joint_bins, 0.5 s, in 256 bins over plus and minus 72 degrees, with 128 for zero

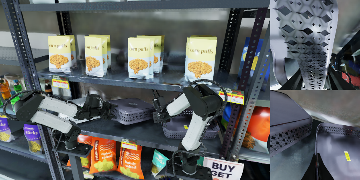R joints 40 78 29 8 26 8, 308 -145 90, 80 10 -59, 25 -95 18, 5. L joints -37 46 8 20 -5 -92, 246 142 138, 80 -51 -31, 27 -16 95, 53. Camera -597 -207 675, 89 23 -40, 25 -97 0

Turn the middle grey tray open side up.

128 137 133 127 134 135 1 128 128 128 128 128 128 31
